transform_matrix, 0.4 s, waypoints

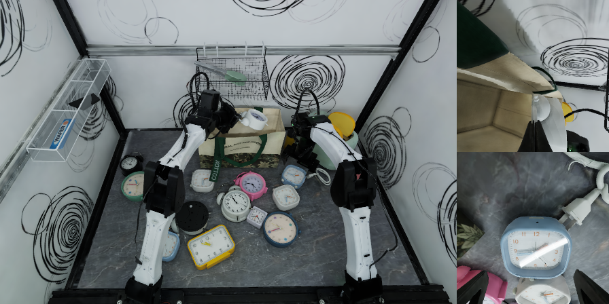R 459 -210 79, 1 5 -100, -56 -83 -4, 93. L 602 23 226, 61 -66 -45, 19 -42 89, 4. Camera -126 74 886, 64 -1 -77, -1 -100 0
right matrix: 0.827 -0.562 0.007 0.459 -0.562 -0.826 0.045 -0.210 -0.020 -0.041 -0.999 0.079; gripper: 0.093
left matrix: 0.768 0.195 0.610 0.602 0.627 -0.420 -0.656 0.023 0.129 0.886 -0.445 0.226; gripper: 0.004

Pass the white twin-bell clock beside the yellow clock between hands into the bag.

right matrix: 0.827 -0.562 0.006 0.460 -0.562 -0.826 0.045 -0.210 -0.021 -0.041 -0.999 0.078; gripper: 0.094
left matrix: 0.810 0.029 0.586 0.596 0.424 -0.720 -0.550 0.031 0.406 0.694 -0.595 0.173; gripper: 0.000
